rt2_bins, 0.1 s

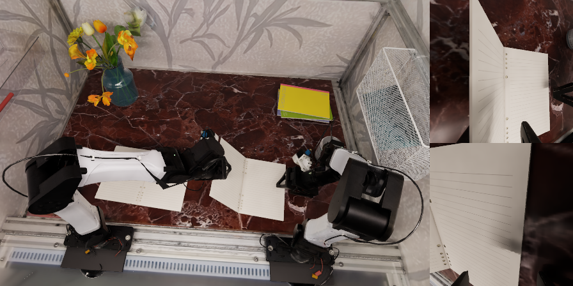R 195 -277 33, 5 52 -85, -10 -85 -52, 62. L 213 -59 109, 42 -52 -74, -11 -84 53, 40. Camera -162 -43 860, 53 2 -85, 6 -100 2

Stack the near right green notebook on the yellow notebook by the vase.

0 128 128 128 128 128 128 91 128 128 128 128 128 128 149
